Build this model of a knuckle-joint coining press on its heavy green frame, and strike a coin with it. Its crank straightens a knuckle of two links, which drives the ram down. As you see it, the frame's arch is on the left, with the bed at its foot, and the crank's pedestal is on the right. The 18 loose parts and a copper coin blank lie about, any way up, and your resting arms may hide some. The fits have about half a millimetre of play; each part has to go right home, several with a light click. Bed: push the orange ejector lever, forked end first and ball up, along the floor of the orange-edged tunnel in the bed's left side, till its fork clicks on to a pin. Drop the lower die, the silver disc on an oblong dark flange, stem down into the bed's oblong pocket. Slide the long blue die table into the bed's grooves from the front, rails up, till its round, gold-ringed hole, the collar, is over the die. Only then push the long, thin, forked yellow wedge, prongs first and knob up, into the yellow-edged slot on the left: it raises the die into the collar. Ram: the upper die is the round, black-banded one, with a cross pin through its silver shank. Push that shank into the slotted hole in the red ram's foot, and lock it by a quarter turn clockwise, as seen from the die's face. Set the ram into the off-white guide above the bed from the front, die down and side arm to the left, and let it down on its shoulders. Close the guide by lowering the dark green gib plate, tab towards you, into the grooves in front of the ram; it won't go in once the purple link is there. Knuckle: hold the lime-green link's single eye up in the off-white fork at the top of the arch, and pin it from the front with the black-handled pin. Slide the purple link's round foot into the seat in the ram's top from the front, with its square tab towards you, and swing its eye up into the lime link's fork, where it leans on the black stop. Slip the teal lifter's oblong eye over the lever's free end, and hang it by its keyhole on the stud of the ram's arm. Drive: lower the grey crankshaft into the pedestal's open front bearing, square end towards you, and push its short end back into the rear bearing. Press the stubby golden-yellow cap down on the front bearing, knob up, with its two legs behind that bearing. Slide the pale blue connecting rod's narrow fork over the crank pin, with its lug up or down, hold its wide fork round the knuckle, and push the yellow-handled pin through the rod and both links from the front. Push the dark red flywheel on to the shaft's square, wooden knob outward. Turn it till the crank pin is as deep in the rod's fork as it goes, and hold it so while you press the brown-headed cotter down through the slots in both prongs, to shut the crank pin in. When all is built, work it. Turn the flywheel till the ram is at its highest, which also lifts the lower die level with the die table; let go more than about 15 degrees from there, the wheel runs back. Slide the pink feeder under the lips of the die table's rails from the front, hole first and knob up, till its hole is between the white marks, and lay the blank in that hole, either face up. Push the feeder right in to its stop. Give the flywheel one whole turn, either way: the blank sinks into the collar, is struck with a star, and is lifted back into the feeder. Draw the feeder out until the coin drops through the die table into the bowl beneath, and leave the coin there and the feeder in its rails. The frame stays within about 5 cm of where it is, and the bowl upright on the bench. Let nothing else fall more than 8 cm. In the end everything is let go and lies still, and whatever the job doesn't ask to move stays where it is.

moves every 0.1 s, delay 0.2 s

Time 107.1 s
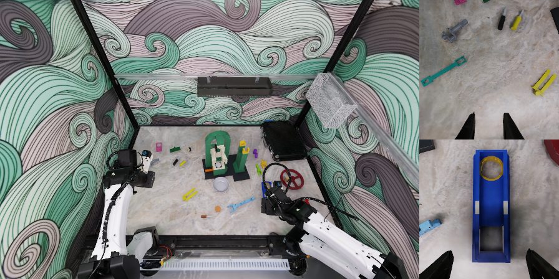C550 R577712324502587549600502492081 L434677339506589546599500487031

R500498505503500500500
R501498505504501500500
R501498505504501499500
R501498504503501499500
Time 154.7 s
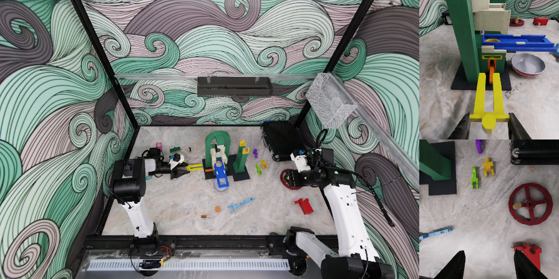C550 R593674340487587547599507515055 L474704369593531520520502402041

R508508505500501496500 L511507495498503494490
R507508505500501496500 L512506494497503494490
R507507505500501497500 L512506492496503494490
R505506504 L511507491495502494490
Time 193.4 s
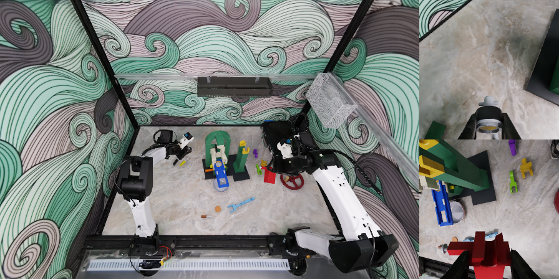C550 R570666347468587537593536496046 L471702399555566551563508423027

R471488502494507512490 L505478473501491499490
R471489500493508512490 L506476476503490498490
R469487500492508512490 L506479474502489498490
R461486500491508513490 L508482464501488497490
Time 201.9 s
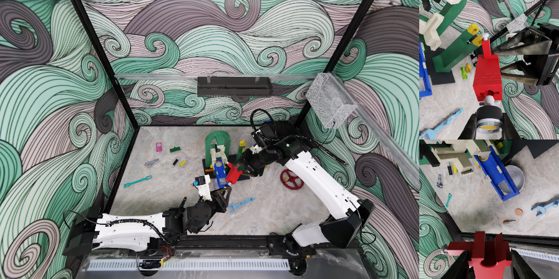C550 R532659342445582514572555458046 L520662321565517574555422470028

L501498502
L501498502
L501499502
L501501501
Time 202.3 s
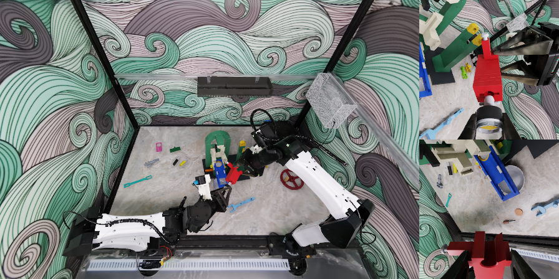C550 R532659342445582514572555458046 L520662322565517574555422470028

L501501501
L502501502
L503500502500500499490
L502500502
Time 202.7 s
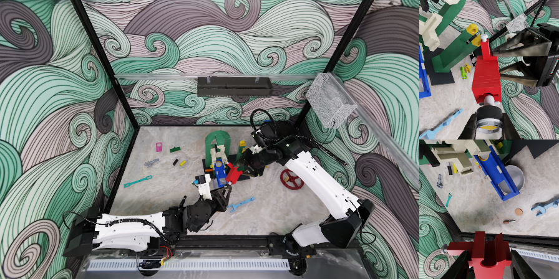C550 R532659342445582514572555458046 L520662322565517574555422470028

L502499502
L502499503
L502500503500499499490
L501500502
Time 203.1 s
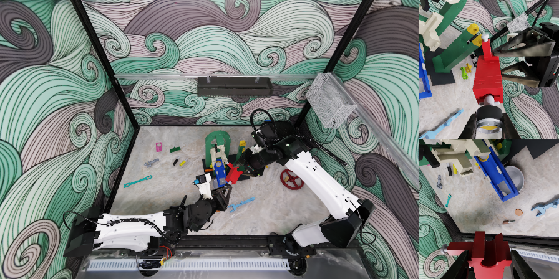C550 R532659342446583514572555458046 L520662323565518574555422470028

hold
hold
hold
hold
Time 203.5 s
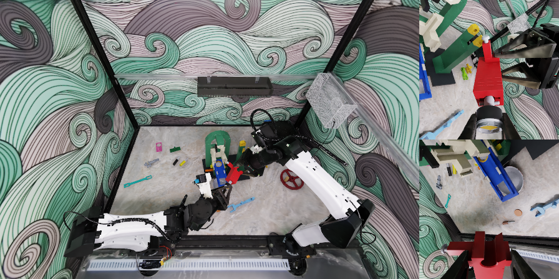C550 R532659342446583514572555458046 L520662323565517574556422470028

hold
hold
hold
hold
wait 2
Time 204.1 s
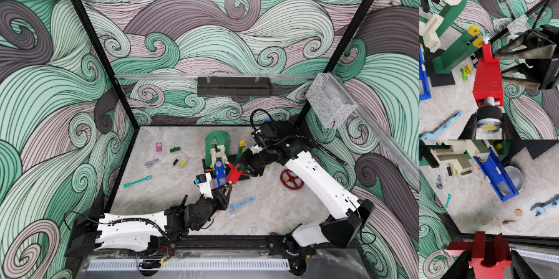C550 R532659342446583514572555458046 L520662324564517575555422470028

hold
hold
hold
L501501501
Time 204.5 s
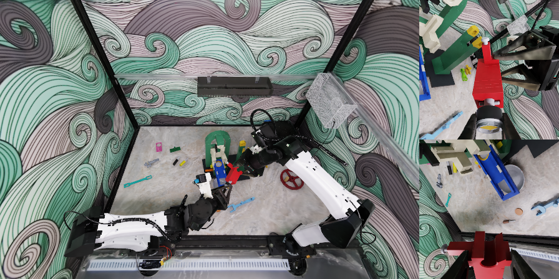C550 R532659341445582514572555458046 L520662324564517575555422470028

L502501502
L502501503
L502501503
L502501503
L503501503
L503501503
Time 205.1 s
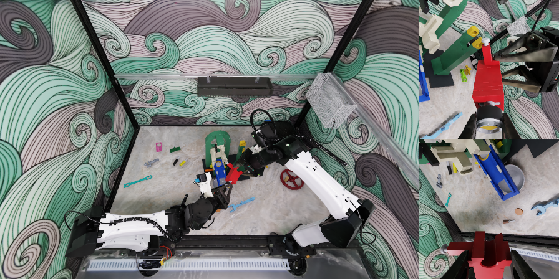C550 R532659341445582514572555458046 L521662325564516575554421470028

L503501504
L503500504
L503500504
L503500503
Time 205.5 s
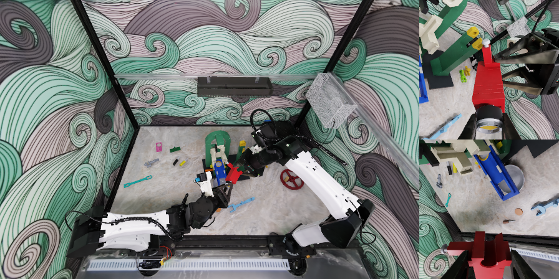C550 R532659342445582514572555458046 L521662326564516575554421471028

L503500503
L502500503
L501500502
hold
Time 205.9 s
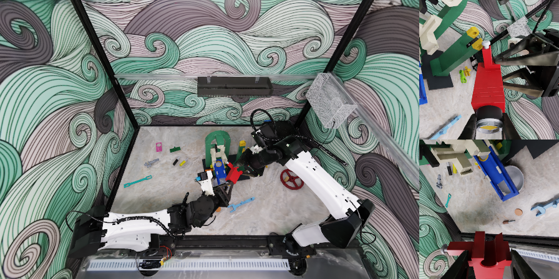C550 R532659342445583514572555458046 L522662327564516575554421471028

hold
hold
L501500500504500507490
L502500499508500514490
L502500499511501519490
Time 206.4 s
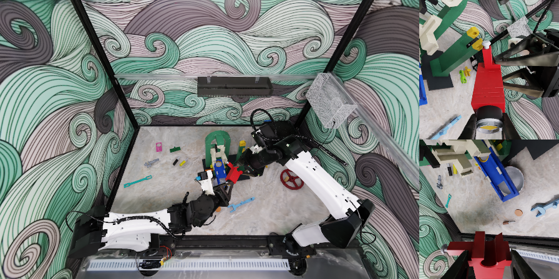C550 R532659342446583515572555458046 L522662327564516575555422470028

R499500498 L501500499512500522490
R498500497 L500500499513500523490
R498500496 L500500498514500524490
R498500496 L499500499514500525490
